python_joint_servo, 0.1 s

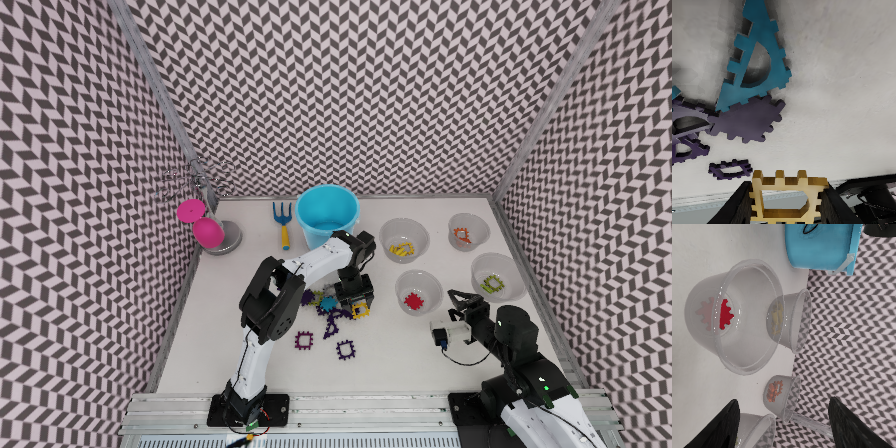R joints 16 18 19 -26 -6 -93, 217 -222 160, 83 35 -44, 41 17 90, 63. L joints -40 119 93 -68 22 -51, 247 14 67, -31 -24 -92, 23 -96 17, 47. Camera -103 74 892, 63 1 -78, 0 -100 -1
right.servo_j([0.283, 0.311, 0.324, -0.462, -0.099, -1.621])
right.gripper.move(0.063)
left.servo_j([-0.697, 2.079, 1.619, -1.192, 0.379, -0.887])
left.gripper.move(0.047)

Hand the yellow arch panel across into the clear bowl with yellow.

right.servo_j([0.694, 0.369, 0.255, -0.244, 0.070, -1.546])
right.gripper.move(0.064)
left.servo_j([-0.701, 2.168, 1.752, -1.248, 0.472, -1.358])
left.gripper.move(0.031)
